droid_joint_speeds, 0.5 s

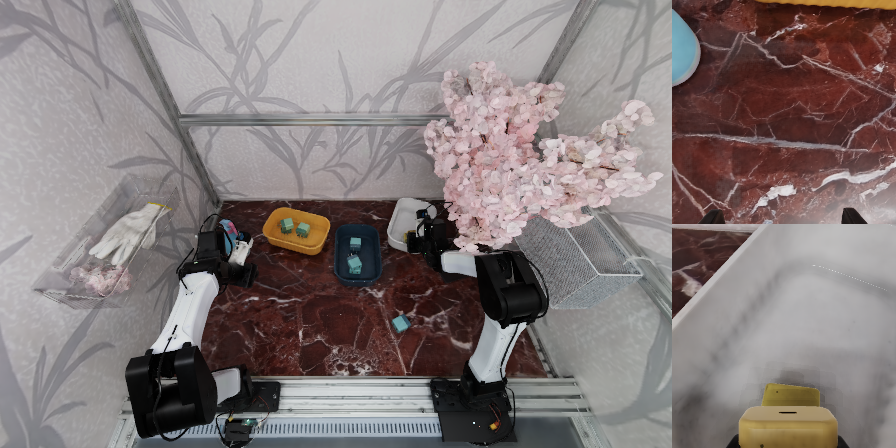R joints 9 111 57 17 3 1, 498 -237 72, 80 7 -59, 10 -100 1, 41. L joints 11 72 53 -42 13 21, 306 325 144, 49 -12 -86, -24 -97 0, 56. Camera -113 56 879, 64 0 -77, 0 -100 0

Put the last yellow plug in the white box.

[0.00, 0.00, -0.02, 0.05, 0.01, 0.00, 0.70, 0.00, 0.00, 0.00, 0.00, 0.00, 0.00, 0.41]
